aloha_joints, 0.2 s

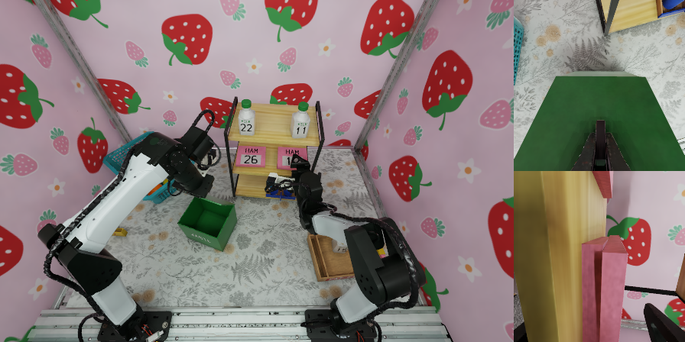R joints 16 95 43 44 11 -89, 467 -200 187, 99 9 -13, 13 1 99, 83. L joints -33 105 116 -87 -3 -12, 318 106 239, 23 -9 -97, -37 -93 0, 9. Camera -52 -59 791, 63 0 -77, -1 -100 0
[-0.583, 1.832, 2.018, -1.516, -0.054, -0.202, 0.09, 0.284, 1.663, 0.743, 0.774, 0.192, -1.546, 0.91]

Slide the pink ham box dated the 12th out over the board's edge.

[-0.593, 1.795, 1.974, -1.575, -0.045, -0.214, 0.03, 0.284, 1.662, 0.743, 0.774, 0.192, -1.546, 0.92]
